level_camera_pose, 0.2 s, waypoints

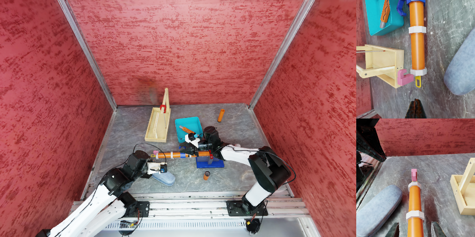R 19 730 389, -97 24 -2, -2 1 100, 36. L -140 718 306, 29 72 64, 0 66 -75, 0. Camera 888, 0 77 64, 100 0 0
R505683347403524498498501600036 L465679327529572564500566425000

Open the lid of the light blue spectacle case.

L464688320530576558484564425000
